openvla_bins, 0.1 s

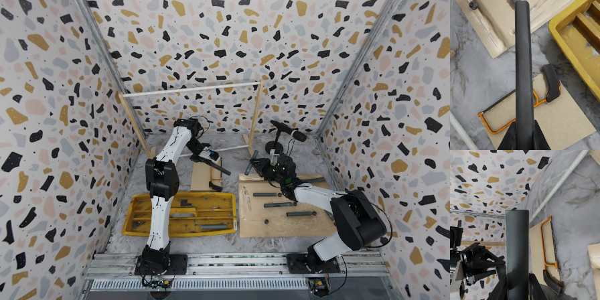R 132 59 884, -65 -35 67, 37 62 69, 18. L -73 63 907, 51 65 56, -53 75 -39, 14. Camera 894, 1 -64 -77

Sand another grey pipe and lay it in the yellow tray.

128 128 128 125 126 117 0 119 125 130 128 125 124 0
